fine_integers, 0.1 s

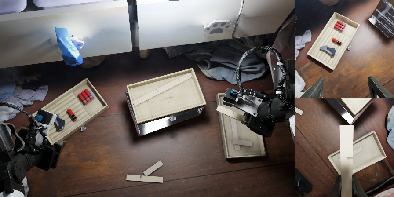R 303 -275 205, 13 21 -97, 83 -56 -1, 17. L 326 271 190, 50 -28 -82, -50 -86 -1, 70. Camera 143 26 967, 32 -5 -95, -14 -99 0
30268,-27517,20490,-26474,-13978,-3251,1741,32612,27128,18998,27672,-7533,8762,6956

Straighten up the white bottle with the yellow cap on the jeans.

30267,-27517,20490,-26477,-13963,-3264,1096,32100,27119,19062,27699,-7313,8396,7026
